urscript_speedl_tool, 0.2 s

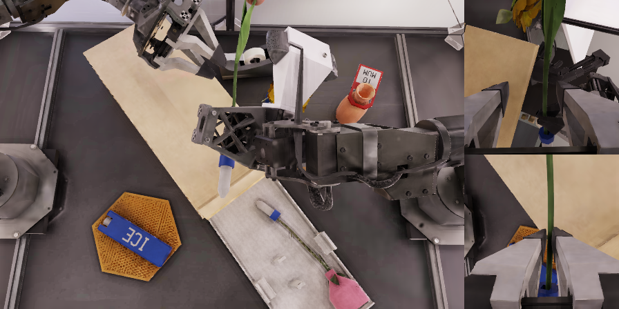R 5 464 174, -41 81 43, 88 47 -5, 4. L -23 462 283, 80 43 -41, 44 -89 -10, 37. Camera 773, 1 95 30, 100 -1 0

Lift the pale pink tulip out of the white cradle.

speedl(in_tool([0.000, 0.000, 0.000, 0.00, 0.00, 0.00]), a=5) # right
rq_move(255) # right
speedl(in_tool([0.001, 0.012, 0.069, 0.00, -0.02, -0.02]), a=5) # left
rq_move(97) # left
